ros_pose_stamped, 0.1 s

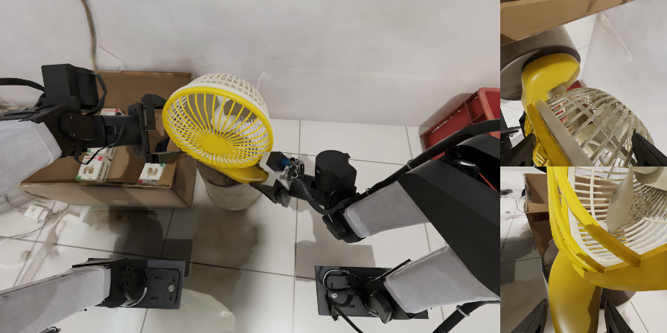R 254 -10 216, 38 86 -33, 92 -38 5, 53. L 318 172 310, 42 -70 -58, 85 8 52, 89. Camera 49 -1 724, 41 2 -91, 3 -100 -1
right_pose: {position: {x: 0.2543, y: -0.0101, z: 0.2165}, orientation: {x: -0.670, y: -0.467, z: -0.492, w: 0.303}}
right_gripper: {position: 0.0526}
left_pose: {position: {x: 0.3177, y: 0.1716, z: 0.3100}, orientation: {x: 0.674, y: 0.577, z: -0.076, w: 0.454}}
left_gripper: {position: 0.0890}

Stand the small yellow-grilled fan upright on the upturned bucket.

right_pose: {position: {x: 0.2632, y: -0.0136, z: 0.2165}, orientation: {x: -0.688, y: -0.441, z: -0.493, w: 0.297}}
right_gripper: {position: 0.0157}
left_pose: {position: {x: 0.3144, y: 0.1745, z: 0.3004}, orientation: {x: 0.671, y: 0.593, z: -0.081, w: 0.437}}
left_gripper: {position: 0.0889}
